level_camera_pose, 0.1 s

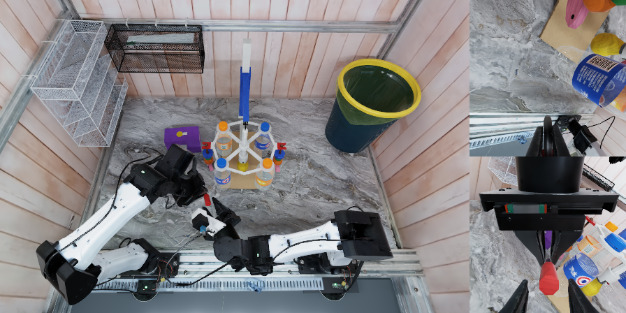R -69 743 262, -48 15 86, 71 -51 48, 36. L -95 756 313, 48 86 19, 71 -51 49, 7. Camera 947, 1 86 50, 100 -1 0
R483686316452515586571449548036 L476689328548586519571449549007

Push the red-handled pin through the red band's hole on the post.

R481686317450514585570450550036 L476689328548586519571449549000
